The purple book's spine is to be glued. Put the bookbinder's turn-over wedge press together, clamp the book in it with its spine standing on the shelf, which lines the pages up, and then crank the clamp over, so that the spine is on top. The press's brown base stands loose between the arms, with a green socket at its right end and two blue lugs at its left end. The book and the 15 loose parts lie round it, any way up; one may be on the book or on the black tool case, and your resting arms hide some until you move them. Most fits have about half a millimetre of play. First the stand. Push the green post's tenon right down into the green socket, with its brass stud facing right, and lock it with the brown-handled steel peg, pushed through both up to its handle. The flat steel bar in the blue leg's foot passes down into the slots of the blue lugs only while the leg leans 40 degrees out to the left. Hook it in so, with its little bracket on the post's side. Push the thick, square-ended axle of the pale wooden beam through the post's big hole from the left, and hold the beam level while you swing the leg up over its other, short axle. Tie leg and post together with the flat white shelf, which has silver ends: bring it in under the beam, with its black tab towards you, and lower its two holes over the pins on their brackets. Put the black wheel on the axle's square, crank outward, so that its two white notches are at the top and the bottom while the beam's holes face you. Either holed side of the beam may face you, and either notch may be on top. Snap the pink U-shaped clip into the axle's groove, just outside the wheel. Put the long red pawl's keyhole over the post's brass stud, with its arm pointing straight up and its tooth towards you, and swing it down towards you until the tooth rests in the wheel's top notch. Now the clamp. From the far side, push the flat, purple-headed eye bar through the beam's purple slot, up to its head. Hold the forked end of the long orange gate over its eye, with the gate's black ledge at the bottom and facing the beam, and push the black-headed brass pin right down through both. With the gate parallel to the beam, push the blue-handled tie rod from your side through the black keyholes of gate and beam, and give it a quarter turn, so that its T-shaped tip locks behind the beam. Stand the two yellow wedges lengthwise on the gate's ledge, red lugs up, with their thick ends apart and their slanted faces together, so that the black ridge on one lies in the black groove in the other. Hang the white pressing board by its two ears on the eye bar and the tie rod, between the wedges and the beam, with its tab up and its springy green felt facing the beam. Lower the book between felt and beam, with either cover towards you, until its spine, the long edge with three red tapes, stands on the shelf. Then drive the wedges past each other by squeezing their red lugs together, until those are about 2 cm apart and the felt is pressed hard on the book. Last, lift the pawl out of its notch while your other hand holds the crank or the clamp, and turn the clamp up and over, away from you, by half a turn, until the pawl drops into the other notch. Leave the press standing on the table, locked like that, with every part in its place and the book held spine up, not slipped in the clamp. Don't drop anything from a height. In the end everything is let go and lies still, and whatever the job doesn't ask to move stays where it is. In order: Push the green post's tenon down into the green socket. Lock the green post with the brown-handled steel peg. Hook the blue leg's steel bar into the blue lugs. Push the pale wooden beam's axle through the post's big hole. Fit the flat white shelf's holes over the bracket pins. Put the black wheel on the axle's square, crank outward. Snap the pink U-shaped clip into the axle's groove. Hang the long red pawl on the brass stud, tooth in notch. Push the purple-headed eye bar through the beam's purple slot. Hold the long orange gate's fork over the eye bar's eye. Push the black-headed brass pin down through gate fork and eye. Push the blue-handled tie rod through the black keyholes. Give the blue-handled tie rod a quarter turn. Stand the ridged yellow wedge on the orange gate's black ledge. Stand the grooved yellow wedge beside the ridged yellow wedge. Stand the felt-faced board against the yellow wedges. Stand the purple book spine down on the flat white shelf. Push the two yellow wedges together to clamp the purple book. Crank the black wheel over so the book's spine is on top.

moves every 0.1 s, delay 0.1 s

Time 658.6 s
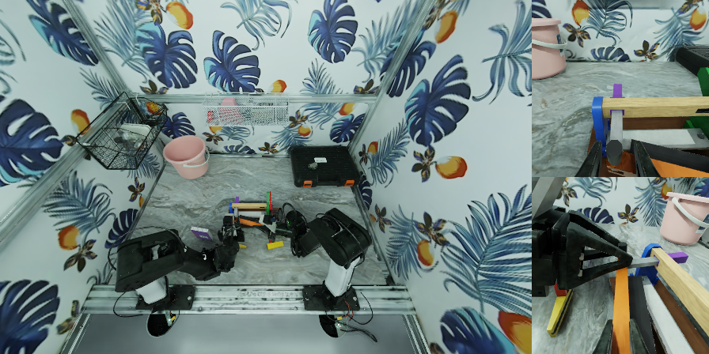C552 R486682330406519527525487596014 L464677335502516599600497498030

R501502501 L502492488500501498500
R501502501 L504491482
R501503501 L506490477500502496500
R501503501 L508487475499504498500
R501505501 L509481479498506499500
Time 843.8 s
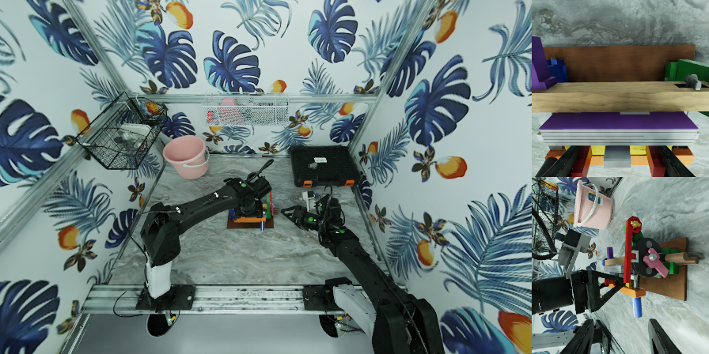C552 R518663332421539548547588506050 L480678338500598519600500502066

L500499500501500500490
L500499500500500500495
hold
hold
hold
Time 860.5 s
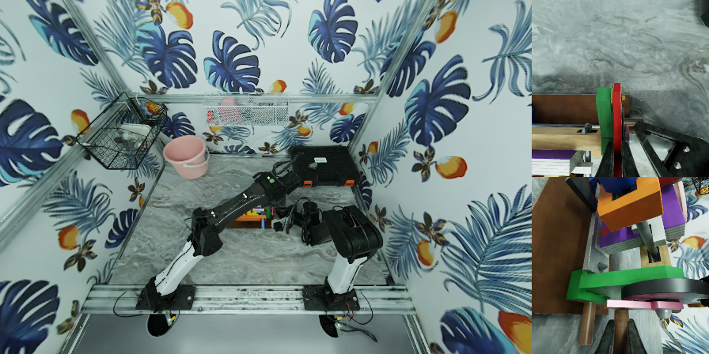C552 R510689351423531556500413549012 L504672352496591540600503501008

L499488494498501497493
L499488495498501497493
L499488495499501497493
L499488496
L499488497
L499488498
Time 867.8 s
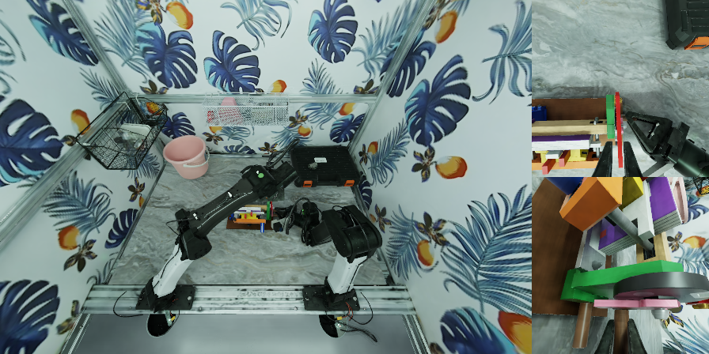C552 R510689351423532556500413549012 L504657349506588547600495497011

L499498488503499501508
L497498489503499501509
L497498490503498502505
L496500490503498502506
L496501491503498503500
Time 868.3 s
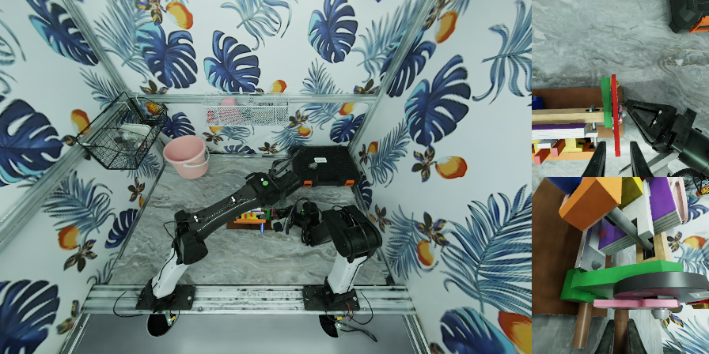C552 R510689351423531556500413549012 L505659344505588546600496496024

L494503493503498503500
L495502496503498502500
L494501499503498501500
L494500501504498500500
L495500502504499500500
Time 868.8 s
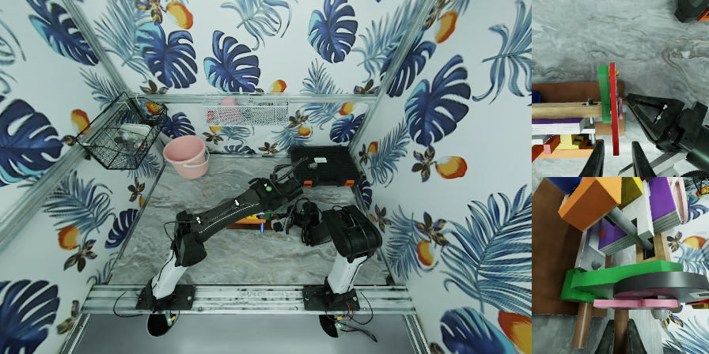C552 R510689351423531556500413549012 L505664342502589546600499497026

L495500503504499500500
L496499503504499500500
L495500503504499500500
L495497503503499500500
L494497503503499500500
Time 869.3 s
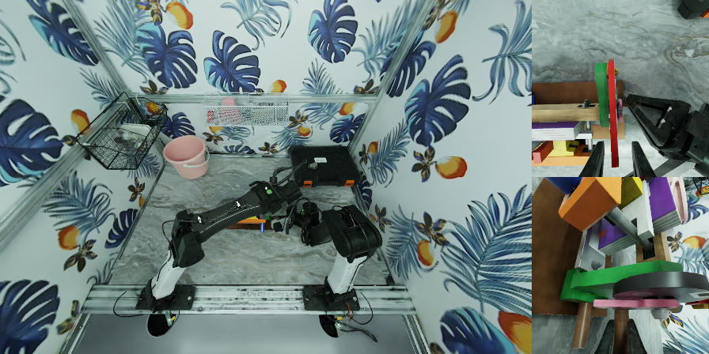C552 R510689351423531556500413549012 L505668342503589546600499497026

L495497503503499500500
L494498502503499501500
L494499502503499501500
L494500502503499501500
L493499502503499501500
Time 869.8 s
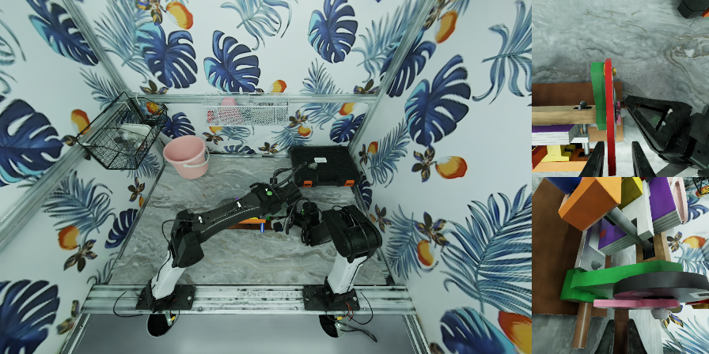C552 R510689351423531556500413549012 L505670342503588547600498497026

L493496502503499501500
L493492502503499501500
L493490502503499501500
L493491501503499501500
L493491501503499501500
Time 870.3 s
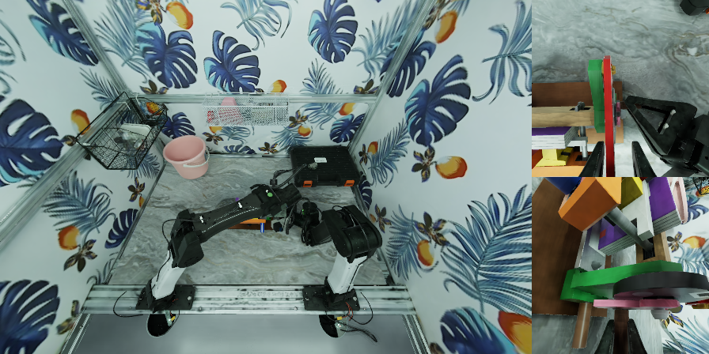C552 R510689351423531556500413549012 L505671342503588547600498497026

L494492501503499501500
L495496501
L497500501
L498503500
L500503500
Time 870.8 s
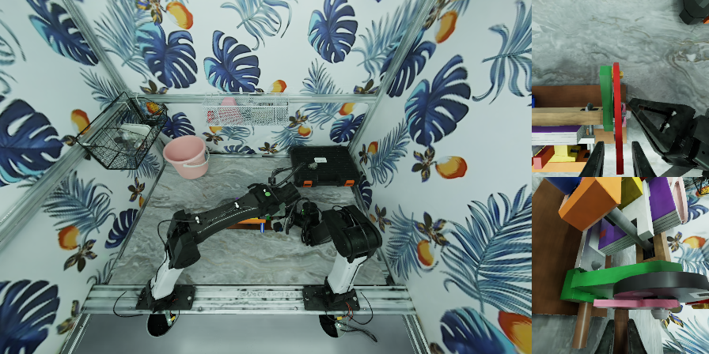C552 R510689351423531556500413549012 L504668343503587550600498498026

L500503499
L500503499
L500502500
hold
hold
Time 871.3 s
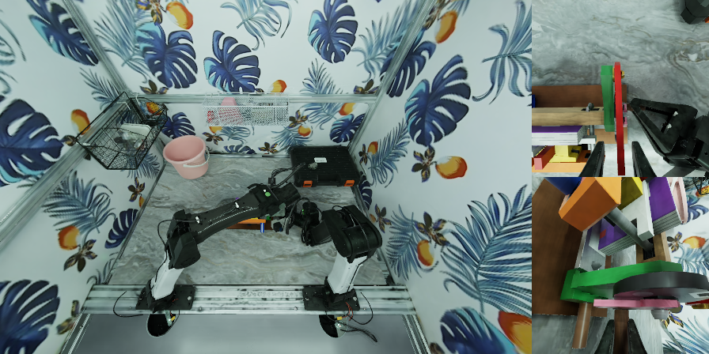C552 R510689351423531556500413549012 L503668343502587549600499498026

L501501500
L501502500
L501502500499500500495
L501502500499500500495
L501502500499500500494
L501502499499500500494
L501502500499500500494
L501502500499500500494
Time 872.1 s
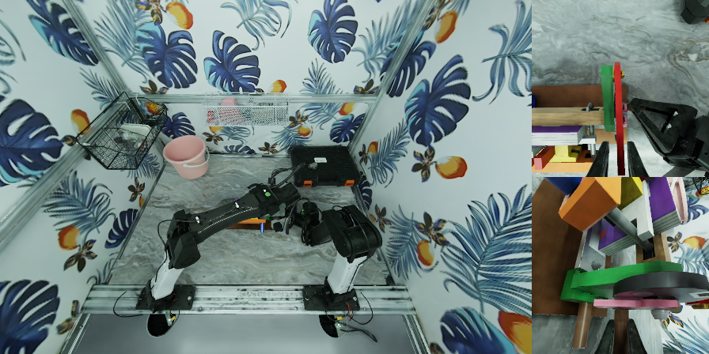C552 R510689351423531556500413549012 L503668343502587549600499498015

L501502500499500500494
L501503500499500500495
L501503500499500500495
L501504499499500501495
L501504499499500501495
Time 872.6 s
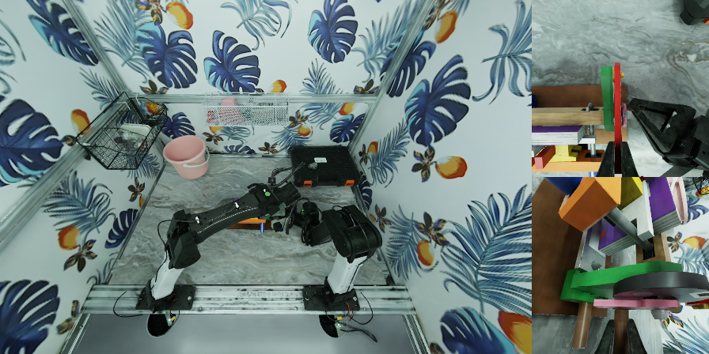C552 R510689351423531556500413549012 L504668343502587549600499498006

L500504499499500500495
L500504499500500500495
L500504499500500500507
L500504499
L500504499
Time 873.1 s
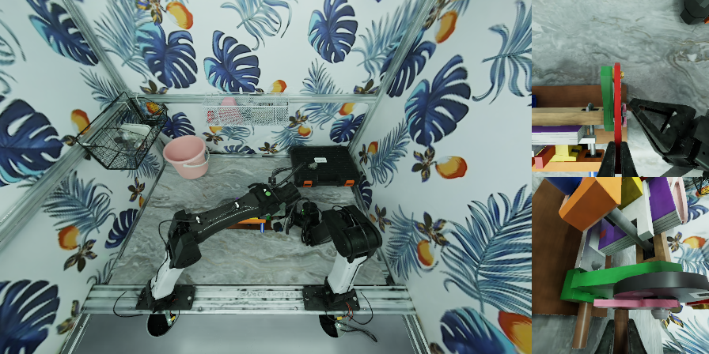C552 R510689351423531556500413549012 L504668343502587549600499498006

L500504499
L500503499
L500503499
L500503499
L500503499
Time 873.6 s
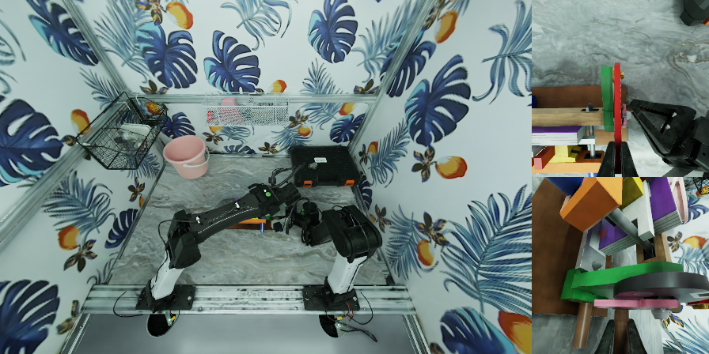C552 R510689351423532556500413549012 L504668343502586550600499498006

L500502499
R501500500 L500501500
L500500500
L500498501
L500497501
L500496502
L500495502
L500494502
R499500498 L500494502
R499500496499499501490 L499494502
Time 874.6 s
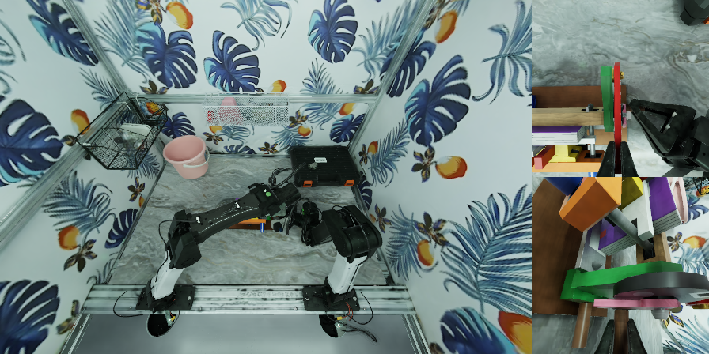C552 R510689351423531556500413549012 L504668343502587550600499498006

R499500495 L499494503
R500501493 L500495502
R499501491 L500495502
R500501491 L500495502
R500500491 L500495502
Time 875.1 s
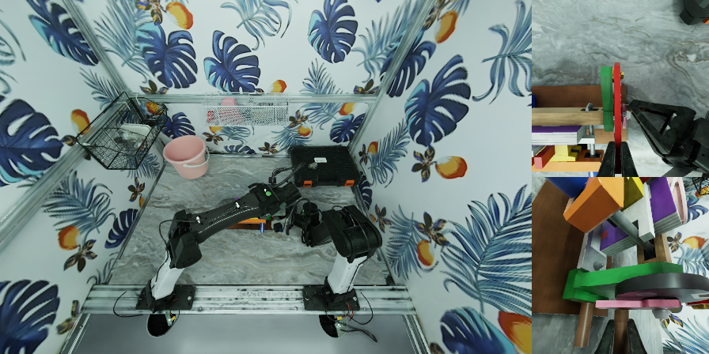C552 R510689350423531556501413549012 L504668343502587549600499498006

R499500490 L499496502
R499500488 L499496502
R499500487 L499496503
R498499487 L498497503
R497498487 L498497503
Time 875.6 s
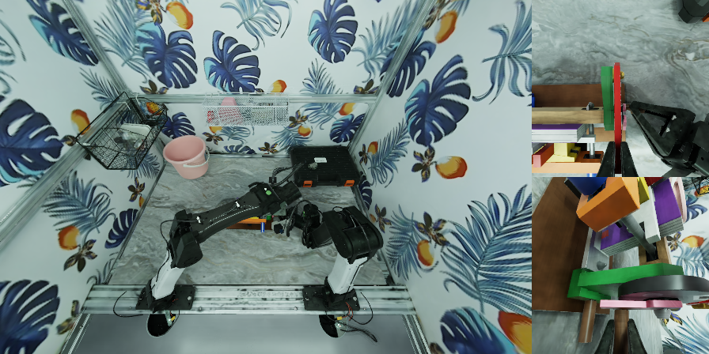C552 R511689349424531557501413549012 L504667342503588548600499497006

R497498487 L498497503
R497497487 L498497503
R497497490 L498498503
R497498492 L498497503
R497498493 L499497503
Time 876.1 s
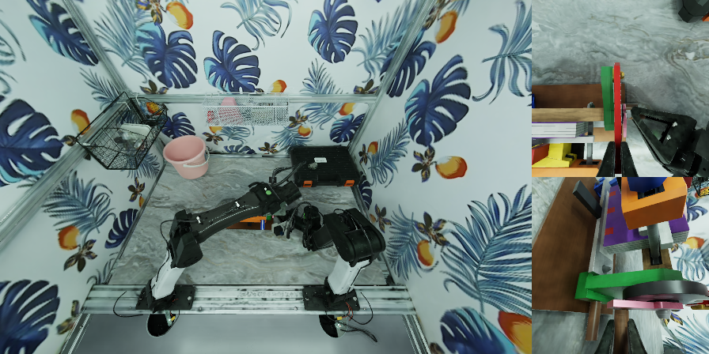C552 R511689347424531557501413549012 L504667342503588548600499497006

R497498494 L499498503
R497498494 L499498502
R497498495 L499498502
R498499496 L500498502
R499500498 L501497501
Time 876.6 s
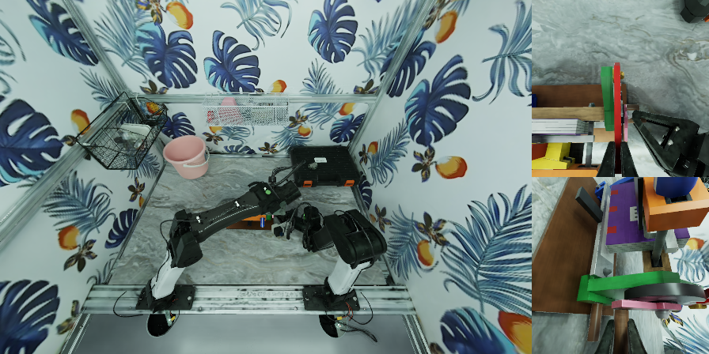C552 R510688346423531556501413550012 L504667343502588548600499497006

L501498501
L501498501
L501498501
L501498501
L501498501
L501498501
L501498501
L501499500
L501501500
L500502500500500500509
L500502499
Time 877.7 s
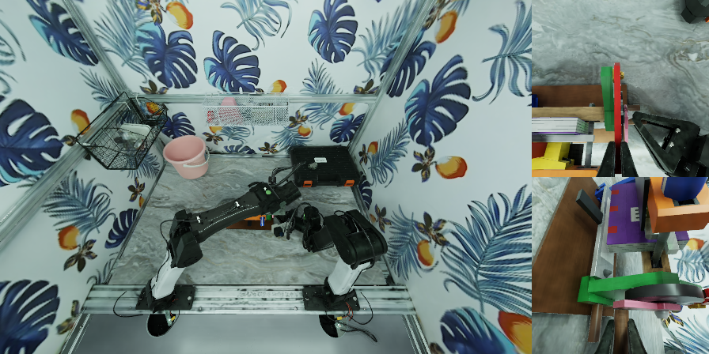C552 R510688346423531556501413550012 L504668343501587549600500498006

L500501499499500500514
L500501499499500500509
L500503496
L500505493495501500500
L500505493495502500500
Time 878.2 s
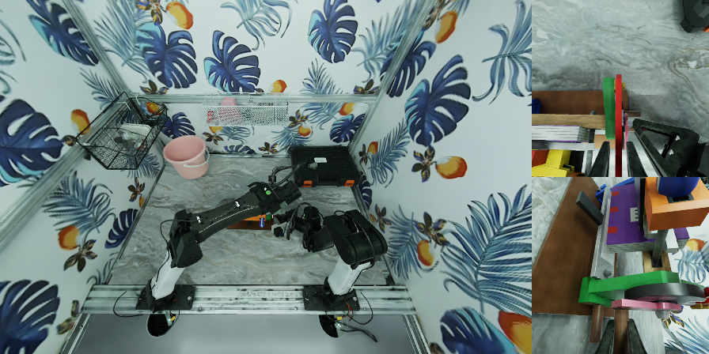C552 R510688345423531555501413550012 L503667345501585552600500499016

L500505493495502500500
L500505493495501500500
L500504494496501500510
L500503496497501500510
L500502498498501500506
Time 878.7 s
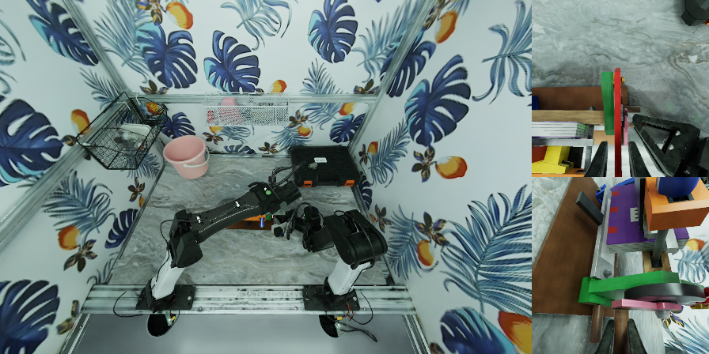C552 R510688345423531555501413550012 L504668343501587549600500498025

hold
hold
hold
L500496499
L501492497
L501488496
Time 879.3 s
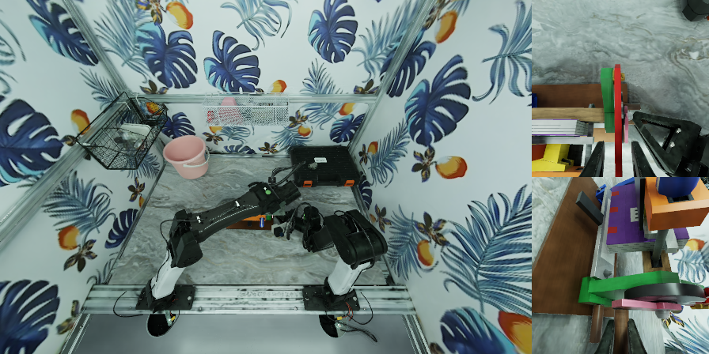C552 R510688345423531555501413550012 L503668343501588547600500497025

L502484495
L500483491502500499500
L498481489
L495476485503500497500
L494467482504500495500
